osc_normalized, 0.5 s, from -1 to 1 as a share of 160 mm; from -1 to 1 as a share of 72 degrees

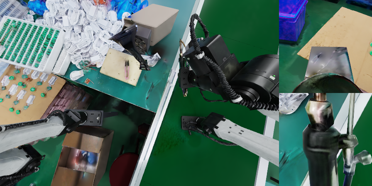R 202 -165 161, 42 7 -90, 17 -99 0, 32. L -191 597 61, -2 94 -35, 100 5 7, 56. Camera 51 0 552, 17 3 -99, 5 -100 -2

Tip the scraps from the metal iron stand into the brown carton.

[0.000, 0.000, 0.000, 0.000, 0.000, 0.000, 1.00, -0.286, -0.121, -0.231, -0.008, -0.023, 0.015, 0.68]
